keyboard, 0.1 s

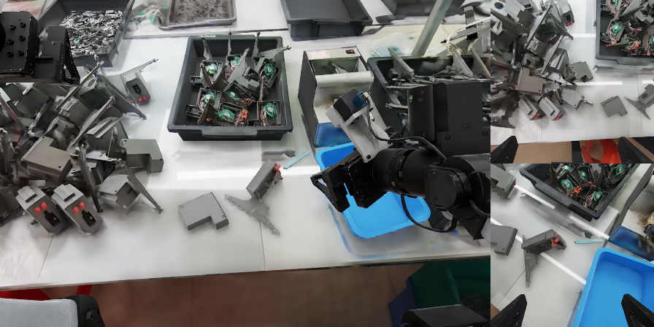R 146 410 323, -40 68 61, 81 -5 58, 95. L -271 251 343, 0 88 48, 100 -1 0, 95. Camera 567, -1 78 63, 100 1 0

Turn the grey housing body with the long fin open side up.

R> a6 f8 s2 i1 q1
